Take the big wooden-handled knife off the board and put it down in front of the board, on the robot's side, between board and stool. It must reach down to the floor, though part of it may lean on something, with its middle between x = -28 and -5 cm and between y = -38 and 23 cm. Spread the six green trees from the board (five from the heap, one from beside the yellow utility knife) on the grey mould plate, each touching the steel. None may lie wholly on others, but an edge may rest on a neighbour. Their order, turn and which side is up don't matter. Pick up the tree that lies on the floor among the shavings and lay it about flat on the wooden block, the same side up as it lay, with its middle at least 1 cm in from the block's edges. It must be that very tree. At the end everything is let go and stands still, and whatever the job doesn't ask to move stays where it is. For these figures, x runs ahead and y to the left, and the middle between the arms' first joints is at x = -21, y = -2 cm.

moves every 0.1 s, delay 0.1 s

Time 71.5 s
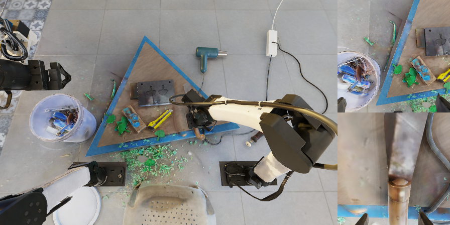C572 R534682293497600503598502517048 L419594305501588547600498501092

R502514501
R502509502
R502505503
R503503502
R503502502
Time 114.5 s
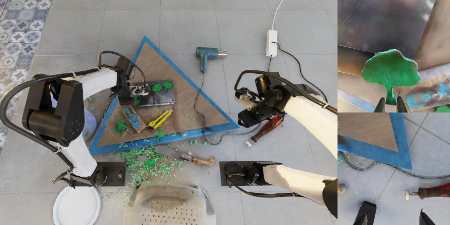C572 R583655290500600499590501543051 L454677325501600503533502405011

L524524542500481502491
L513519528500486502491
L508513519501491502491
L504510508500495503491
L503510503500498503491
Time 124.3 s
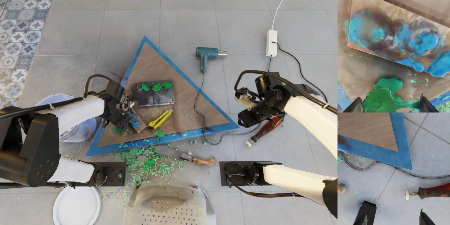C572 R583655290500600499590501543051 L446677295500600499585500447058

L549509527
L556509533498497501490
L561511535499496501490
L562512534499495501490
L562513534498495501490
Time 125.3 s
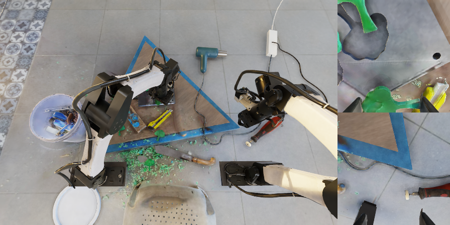C572 R583655290500600499590501543051 L494680325498600499585501447058

L518519516498496501490
L512510512500497500490
L507507506
L504508502500500500490
L501514497
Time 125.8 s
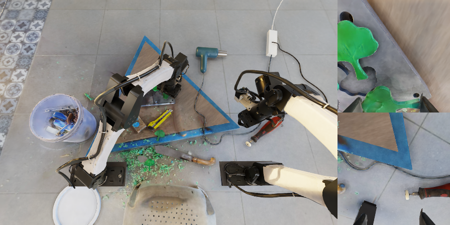C572 R583655290500600499590501543051 L502680333500600501587500450058

L500516496
L499516495497500501490
L499515496497500501490
L499514495497500501490
L499512496
L500506498499500500514
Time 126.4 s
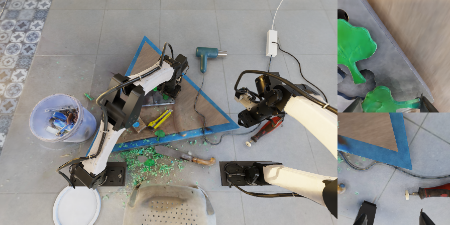C572 R583655290500600499590501543051 L501682332499600499587501450058

L500502499500500500514
L500502499500500500512
hold
L500502499
L499502498
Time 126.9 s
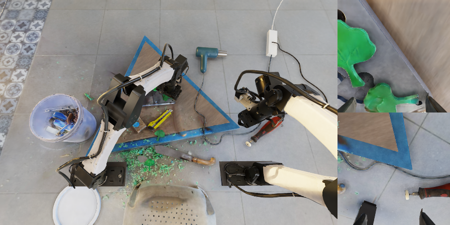C572 R583655290500600499590501543051 L501683332499600499587501450071

L499501498
L499501498
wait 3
L503484504503500498500
L506468508506500495500
L506463509507500495500
L507458509508500494500
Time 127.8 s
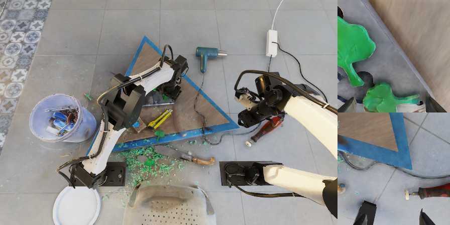C572 R583655290500600499590501543051 L501683332499600499587501450071

L495462504507498495500
L483470498505495496500
L469477484504491497490
L459480476504488497490
L447481465503484498484
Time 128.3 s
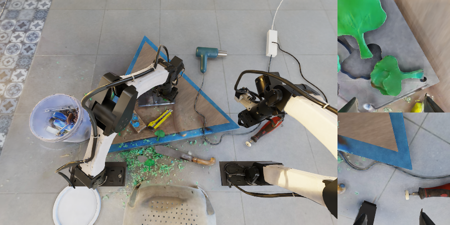C572 R583655290500600499590501543051 L495680326501600502589500454064

L443481461504483498489
L440484457504481498485
L440487456503481498490
L440489456503481499487
L441491457504481499491
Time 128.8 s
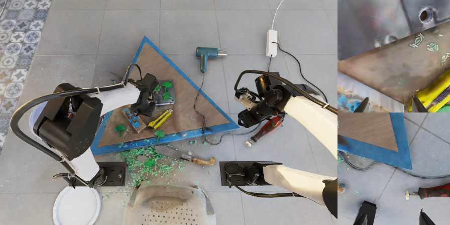C572 R583655290500600499590501543051 L470679305500600501597500474040

L442492457505482499492
L442494457505482499495
L448495462505485499500
L454496467505488499500
L470493485506492499500
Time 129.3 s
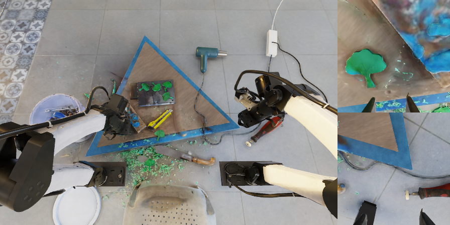C572 R583655290500600499590501543051 L446679283500600502600500499029

L483491499506496499500
L493492507505499499500
L496494506504501500500
L497495504503501500500
L498495504503501500500
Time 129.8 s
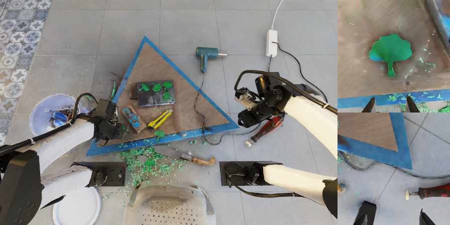C572 R583655290500600499590501543051 L440678280501600505600499506029

L498495505503501500500
L498495504503501500500
L498496504
L499497502
hold
hold
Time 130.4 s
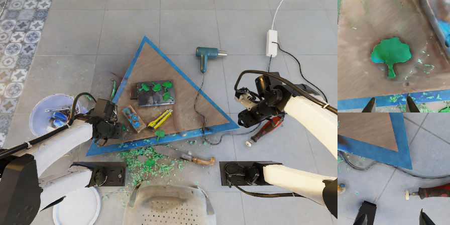C572 R583655290500600499590501543051 L440677281501600507600498505029

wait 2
L499507499498500500500
L499514496495500501500
L499524495492500502500
L499531494491500502500
L500529496493500501500
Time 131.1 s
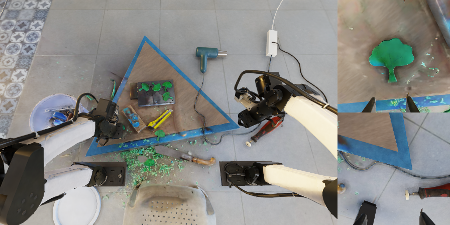C572 R583655290500600499590501543051 L440683281500600502600499505029

L500524497495500501500
L500515498497500501500
L500509499
L500505499
L501504500
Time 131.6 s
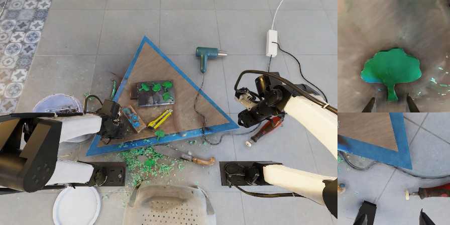C572 R583655290500600499590501543051 L439688280500600499600500505029

L501504501
L501504501
L501504501
L501503501
L501502501
L501501502
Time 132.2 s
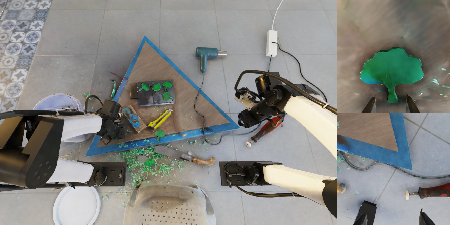C572 R583655290500600499590501543051 L439688280499600498600501505029

L501501502
L501501502501500499472
L501501502501500499472
L500501500500500500491
L500500499500500500491
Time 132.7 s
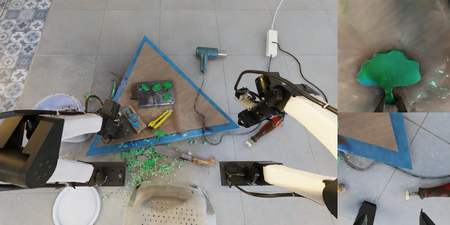C572 R583655290500600499590501543051 L440688281500600499600500505011

L500500499500500500491
L501493504502500500491
L502485509505500499491
L502472513506500499491
L503459518508500499491
L501467510504500499491
L499480499499500500491
L498491494
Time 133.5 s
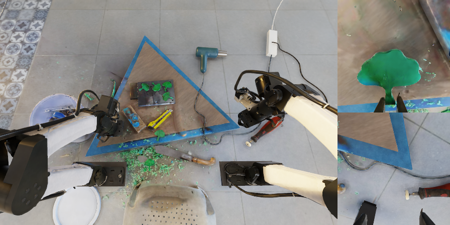C572 R583655290500600499590501543051 L440679282501600500600499505011

L500494499
L501494504
L501494504
L501494505
L501494504
L501494505
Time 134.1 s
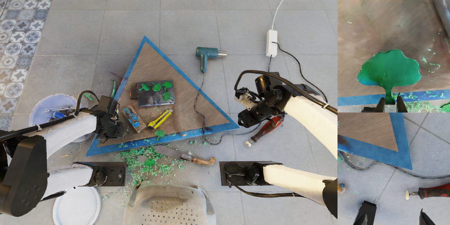C572 R583655290500600499590501543051 L440679280500600497600500505011

L500496504
L500498502
hold
hold
L506502504499500501491
L512505507497500501491
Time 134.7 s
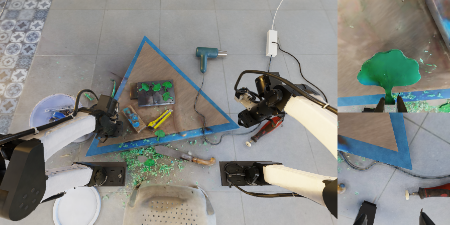C572 R583655290500600499590501543051 L440678281500600499600500505011

L523507522497500501491
L530509531496499501491
L539508546
L545508553498498501491
L548510557498499501491
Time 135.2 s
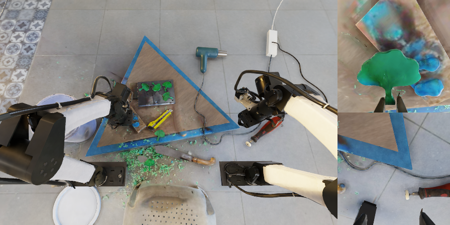C572 R583655290500600499590501543051 L452678296500600498600500501011

L548512556498500501491
L538517548
L528521540498498501491
L517517526498498501491
L511513517499498500491
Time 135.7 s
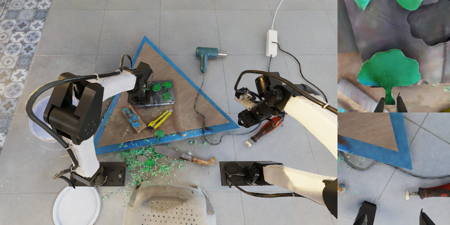C572 R583655290500600499590501543051 L468681320500600500600500498011

L507509506
L504510500
L501512495497498501491
L501513493497498502491
L501513493497498502491
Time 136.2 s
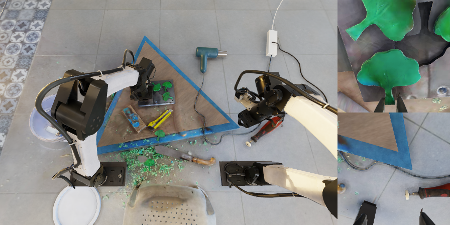C572 R583655290500600499590501543051 L470680325501600502600499499011

L501513493497498501491
L500511494497499501491
L499507496
L500504497499499500519
L500502498500500500519
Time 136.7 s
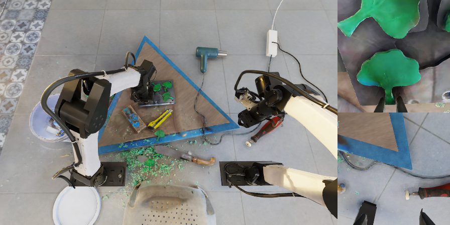C572 R583655290500600499590501543051 L470683323500600499600500500012

L500501498499500500514
L499502498
L499501498
hold
L499501499
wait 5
L502487505504500499500
L504474509508500497500
L505468511509500496500
L506462513510500495500
L505470500508501496500
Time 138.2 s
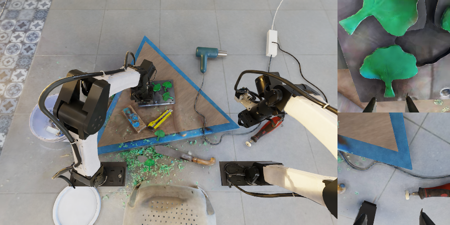C572 R583655290500600499590501543051 L471681324500600501600500500028

L503480484504502498500
L508487466502506499500
L516488458502509499500
L523487447503511498500
L525487439503512498500
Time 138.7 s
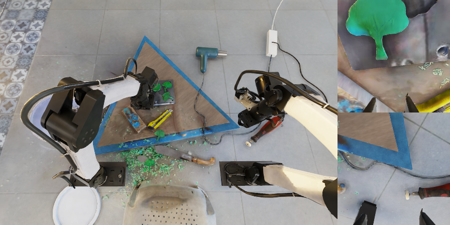C572 R583655290500600499590501543051 L473679311500600500600500492028

L525489434502512498500
L525491434502512497500
L525493443503509496500
L525493451504507496500
L523493469504504496500
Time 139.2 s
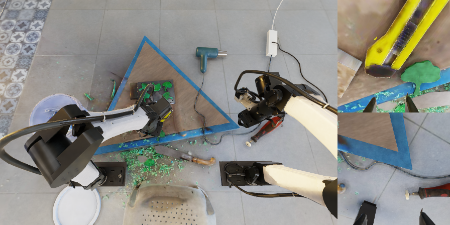C572 R583655290500600499590501543051 L482679282499600499596501471028

L520491481504501495500
L514491494504499495500
L508491500503498496500
L506491503503498496500
L505491503503499496500
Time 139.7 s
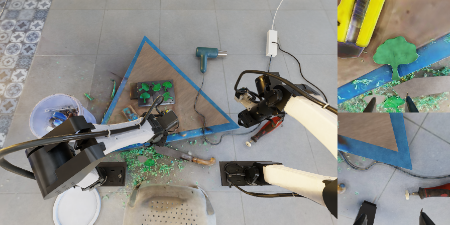C572 R583655290500600499590501543051 L487679274500600500594500467028

L505491503503499496500
L505491503503499496500
L505492503502499497500
L503495501
L501498500
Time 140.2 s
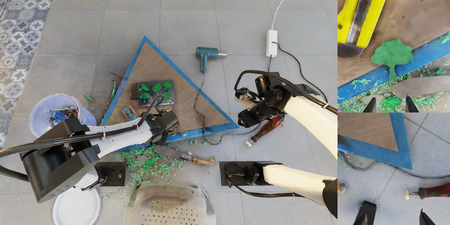C572 R583655290500600499590501543051 L488677275503600502595498468028

hold
hold
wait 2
L498509498499500503500
L495519495497500505500
L495528494496500506500
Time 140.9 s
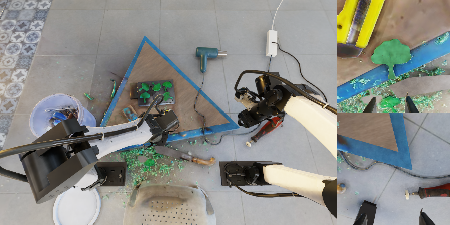C572 R583655290500600499590501543051 L488677275504600502595497468028

L493536493495500508500
L494532495496500506500
L497525497497500504500
L498517499
L498513499499500502500
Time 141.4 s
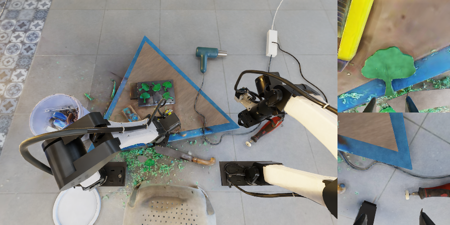C572 R583655290500600499590501543051 L489685274500600500595500468028

L498510499
L497509498
L495509497498500503500
L495508497498500503500
L495509497498500503500
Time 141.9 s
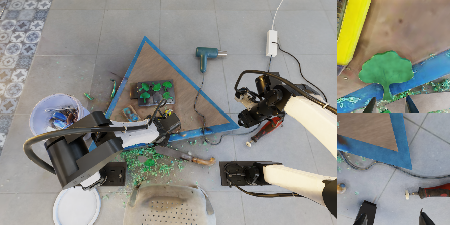C572 R583655290500600499590501543051 L489686275501600500595499468028

L496507498
L497504499
L499502500
hold
hold
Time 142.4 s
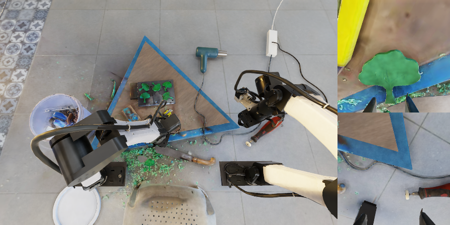C572 R583655290500600499590501543051 L488688274498600499595501468028

hold
hold
hold
L501500500500500500473
L501500500500500500473
L501499500500500500491
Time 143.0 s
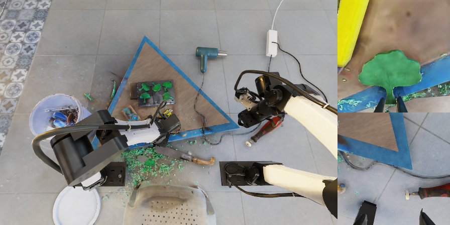C572 R583655290500600499590501543051 L488688274498600499595501468011

L501499500500500500491
L501499501500500500491
L504490503502500498491
L508480506503500495491
L511468507504500495491
L512457508504500495491
L508464506502500497491
L502476502501500499491
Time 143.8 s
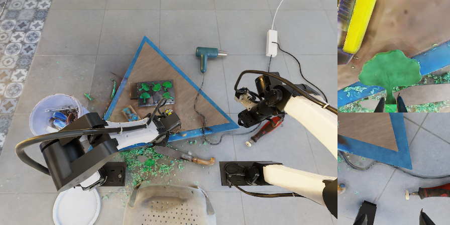C572 R583655290500600499590501543051 L488682274498600499595501468011

L499487499
L501489501
L503489503
L503490502
L503490503
L503489503
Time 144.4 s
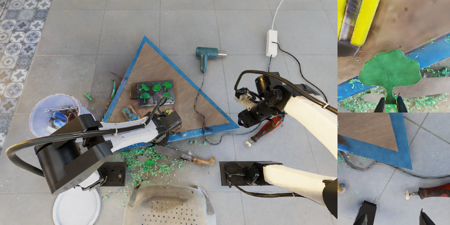C572 R583655290500600499590501543051 L488680273497600498595502468011

L503491502
L503494502
L502497502
L501499501
L502499501
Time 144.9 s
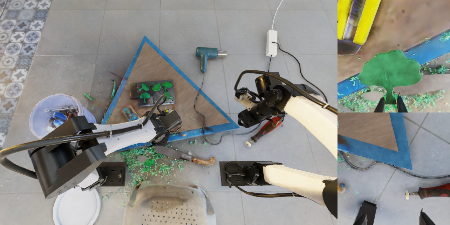C572 R583655290500600499590501543051 L488678274499600499595501468011

L502499501
L501499501
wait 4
L495505508499501502491
L489510516497502504491
L486511534497505504491
L482514548497507504491
L481513562498510503491
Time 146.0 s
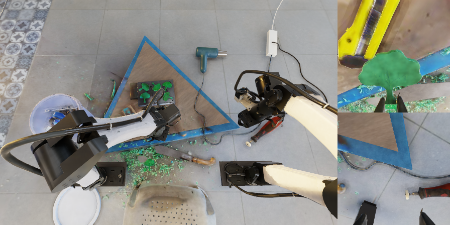C572 R583655290500600499590501543051 L487677281499600499595501468011

L481513570498513502491
L481514573497515501491
L481516572497517501491
L485521558496516501491
L490524546496515501491
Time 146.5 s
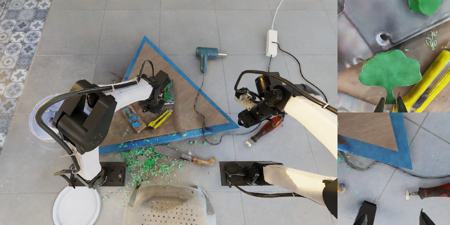C572 R583655290500600499590501543051 L482678313499600500592501460011

L496521528497511500491
L500515518499508499491
L500511507498505499491
L498512503497503500491
L496515499496502501491
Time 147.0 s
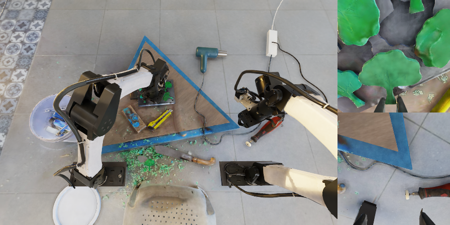C572 R583655290500600499590501543051 L482679325500600503587501451011

L494516496496501501491
L494517496495501501491
L494516495495501501491
L495514496496501501491
L497507498
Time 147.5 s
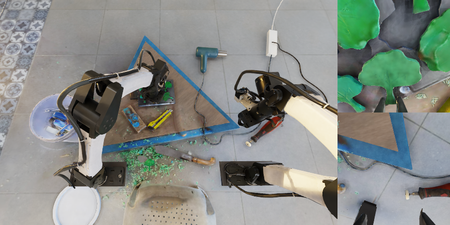C572 R583655290500600499590501543051 L481682325499600500587501450011

L499502499499500500519
L500501499499500499519
L500501499500500499514
hold
L500501498
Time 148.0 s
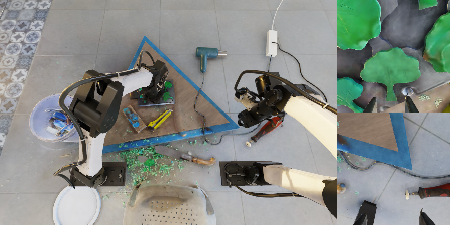C572 R583655290500600499590501543051 L481683324499600499586500450028

L500501498
L500501498
L500501498
L499501498
L499501498
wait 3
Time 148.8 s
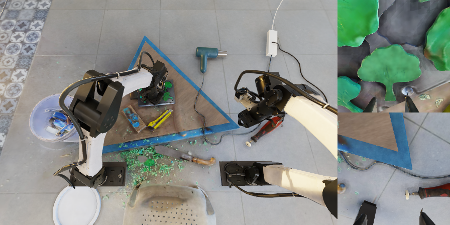C572 R583655290500600499590501543051 L481684324499600499586500450028

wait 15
L503486505503500498500
L506472510506500497500
L507467511508500496500
L507466512508500496500
L504480494504498498500
L503493478500497500500
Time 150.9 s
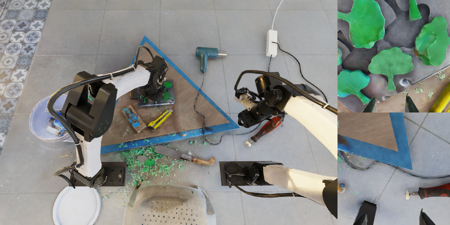C572 R583655290500600499590501543051 L482676326503600505586500450028

L500501462498494501500
L502503455498492500500
L500504443497489500500
L499505435496486500500
L498508428495484500500
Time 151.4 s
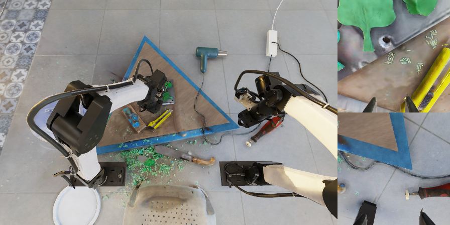C572 R583655290500600499590501543051 L481678308502600502589500455028

L498510426495483500500
L496510426495481500500
L496511426495481501500
L496511427496480501500
L496511427496479501500
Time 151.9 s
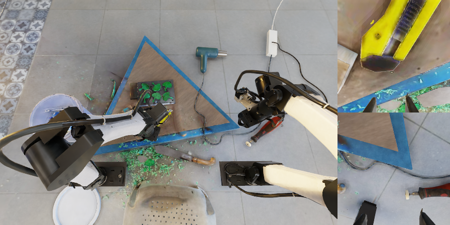C572 R583655290500600499590501543051 L478683276500600497595499469028

L493512427496478502500
L492513428496477502500
L496511438497478502500
L502508448498479501500
L507504466499482500500
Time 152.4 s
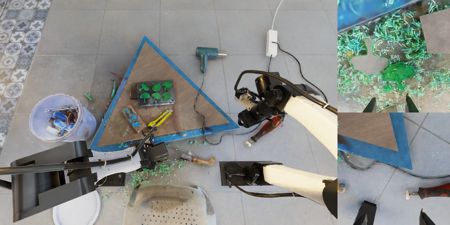C572 R583655290500600499590501543051 L476688247500600494599499484028

L508501479500484499500
L504500491500488500500
L501500496500492500500
L500501498500496501500
L500501499
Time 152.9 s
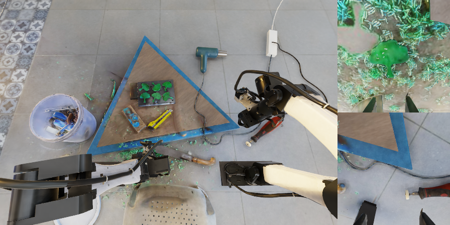C572 R583655290500600499590501543051 L478688240502600494600498498028

hold
hold
L496508498500499503500
L492515498500499506500
L490525497499500507500
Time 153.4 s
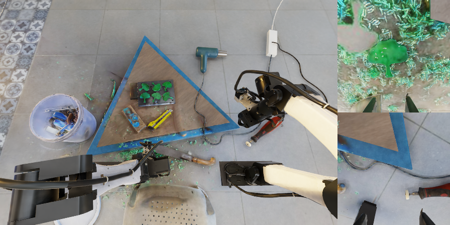C572 R583655290500600499590501543051 L479689240502600494600498499028

L490530497499500507500
L493527498499500505500
L493523498500500504500
L497514499
L498509500500500501500
